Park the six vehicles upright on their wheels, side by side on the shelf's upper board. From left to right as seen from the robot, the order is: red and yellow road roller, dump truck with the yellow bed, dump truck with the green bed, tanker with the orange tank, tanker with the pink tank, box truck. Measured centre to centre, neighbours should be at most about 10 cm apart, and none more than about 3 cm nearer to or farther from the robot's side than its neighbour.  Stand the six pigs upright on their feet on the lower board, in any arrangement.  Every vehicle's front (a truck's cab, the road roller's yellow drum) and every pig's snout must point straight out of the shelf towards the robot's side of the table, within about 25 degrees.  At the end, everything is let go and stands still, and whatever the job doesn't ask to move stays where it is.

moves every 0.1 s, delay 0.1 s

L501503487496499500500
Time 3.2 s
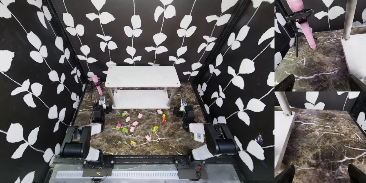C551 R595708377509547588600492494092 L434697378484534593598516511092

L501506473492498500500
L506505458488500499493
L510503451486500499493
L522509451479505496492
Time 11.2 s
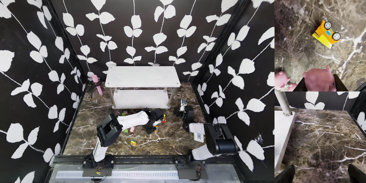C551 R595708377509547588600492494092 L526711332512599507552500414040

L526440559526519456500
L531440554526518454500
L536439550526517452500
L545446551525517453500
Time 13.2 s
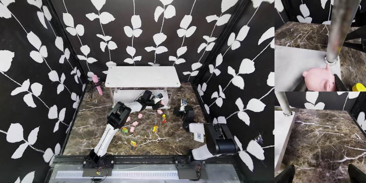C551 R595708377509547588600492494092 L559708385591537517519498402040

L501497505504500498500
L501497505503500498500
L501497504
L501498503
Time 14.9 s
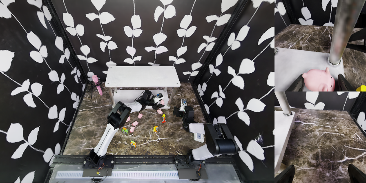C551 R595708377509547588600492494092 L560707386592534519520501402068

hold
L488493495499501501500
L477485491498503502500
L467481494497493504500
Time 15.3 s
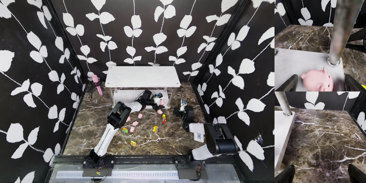C551 R595708377509547588600492494092 L559707386592534518519501402080

L463473499497482506500
L456477495496468512500
L449483490494458517500
L442491482491453519500
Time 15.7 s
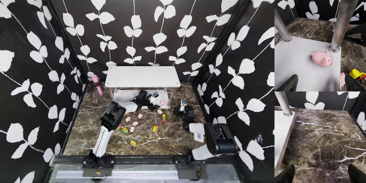C551 R595708377509547588600492494092 L546704384585544531535499406080

L440495477490452519500
L437499476488450518500
L433502475487449517500
L432501475486448515500
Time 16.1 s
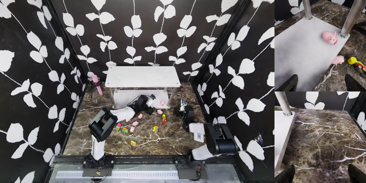C551 R595708377509547588600492494092 L534700376562559552565500424080

L432499473486447512500
L433503471486447510494
L434505470486447509494
L437504471486447507494
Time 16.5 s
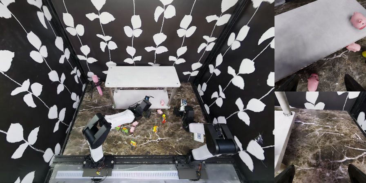C551 R595708377509547588600492494092 L518701366522575562594501465077

L439503472487446505500
L442505471486446503495
L445512469484447502500
L448516468482448500500
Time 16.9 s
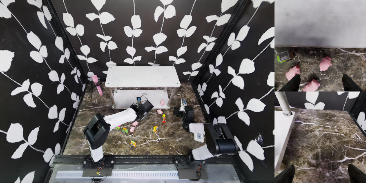C551 R595708377509547588600492494092 L507701360497583555600499506072

L452516467481448499500
L457513472484452497500
L462512475486456496500
L470513482491466496500
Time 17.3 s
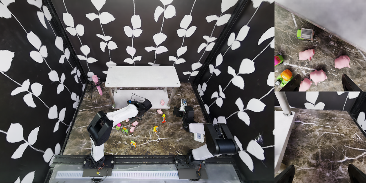C551 R595708377509547588600492494092 L496705353481593532583498555070

L476514490494474496500
L481513494497486501500
L482512495498496506500
L485510494498500508500
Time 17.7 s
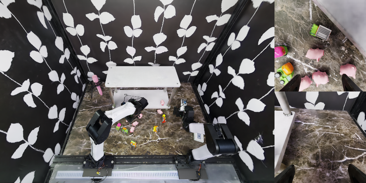C551 R595708377509547588600492494092 L491707352481595523568495573070

L486508493498500508500
L486507493498500508500
L486505493499500507500
L486505493499500507500
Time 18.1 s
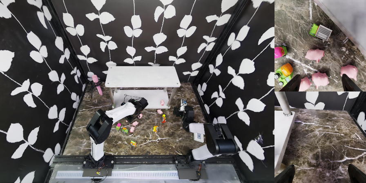C551 R595708377509547588600492494092 L491708353481595523568496573070

L486505493499500507500
L488503494499500507500
L491500496500500505500
L493499497500500504500
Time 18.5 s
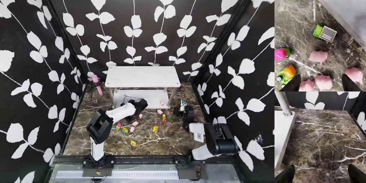C551 R595708377509547588600492494092 L489710352477595523568499573070

L495500497
L498499498
hold
hold
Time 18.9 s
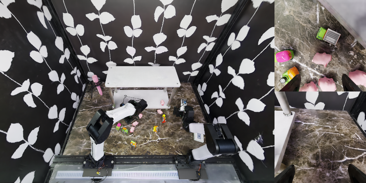C551 R595708377509547588600492494092 L487710351474594522568501573070

hold
hold
L502512508501501497500
L503525516503503496500
L500534516503503496500
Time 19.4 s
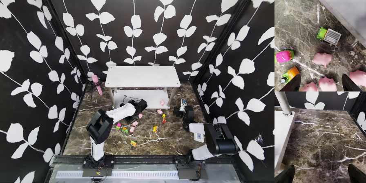C551 R595708377509547588600492494092 L487711351474594523568501573070

L498538516502502497500
L499530513502501497500
L502522511502501497500
L502512508501500498500
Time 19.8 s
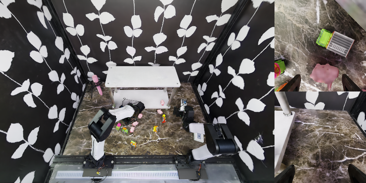C551 R595708377509547588600492494092 L484721353474594523569501573070

L501507504
L501505503499500499495
L501504503499500499495
L501504503499500499495
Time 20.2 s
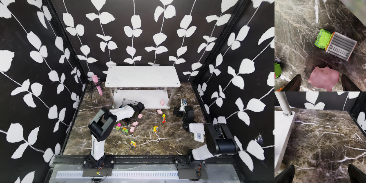C551 R595708377509547588600492494092 L484723353475594523569501573068

L501503503500500499495
L502503503500500499495
L502503503500500499495
L502503503500500499495
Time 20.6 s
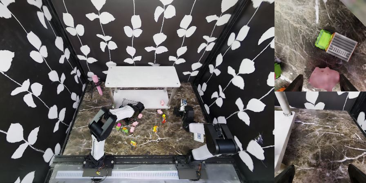C551 R595708377509547588600492494092 L484723353475594523569501573061

L502502503500500499495
L503500502500500498495
L503499502500500498495
L503499501500500498495
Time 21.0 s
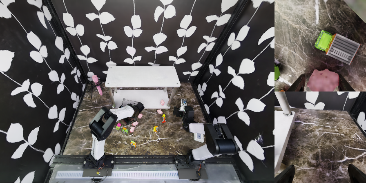C551 R595708377509547588600492494092 L484724354474594522568501573054

L503499501500500499495
L502499501500500499495
L502499501500500499495
L501499500500500500495
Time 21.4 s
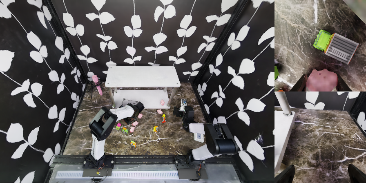C551 R595708377509547588600492494092 L484724354475594522568501573047

L501499500500500500495
L500499500500500500495
L500500500500500500495
L499500499500500500495
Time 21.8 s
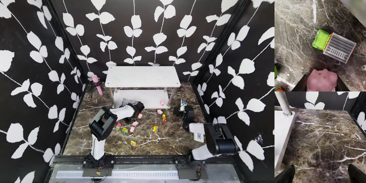C551 R595708377509547588600492494092 L485723354476594522568500573043

L499500499500500500508
L498483494497505503500
L497465488495509505500
L508445484496521505500
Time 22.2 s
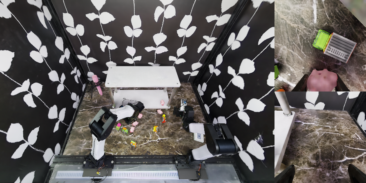C551 R595708377509547588600492494092 L484723354475594522569501573043

L519431482497530504500
L530438479502535503500
L535452478506534502500
L539476469509535502500
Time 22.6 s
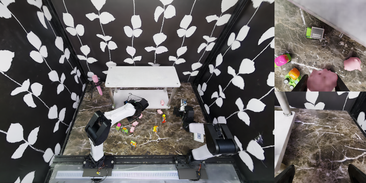C551 R595708377509547588600492494092 L491706352480594527584502555043

L546487465512536501500
L551505456509539498500
L555516452506540495500
L552529453501539495500
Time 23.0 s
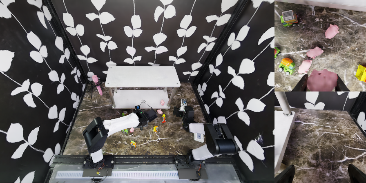C551 R595708377509547588600492494092 L508704336494592538599501513043

L551537454497539495500
L542538466496531496500
L532542475495524498500
L517535488498513499500
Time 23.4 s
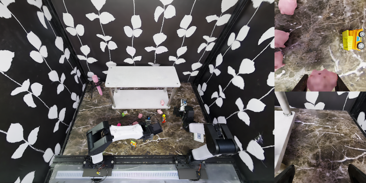C551 R595708377509547588600492494092 L520713323508594535598500479043

L508527497500504498500
L501515500501500499500
L498508500
L498505500
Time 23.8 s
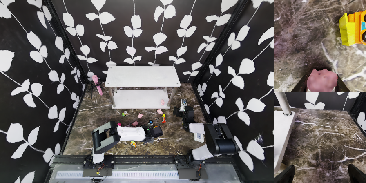C551 R595708377509547588600492494092 L523723321509595531595501470043

L498504500
L499502500
L499502500
L499502500
L499502500
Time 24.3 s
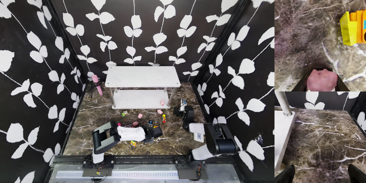C551 R595708377509547588600492494092 L522723320509595531595501470043

hold
hold
hold
hold
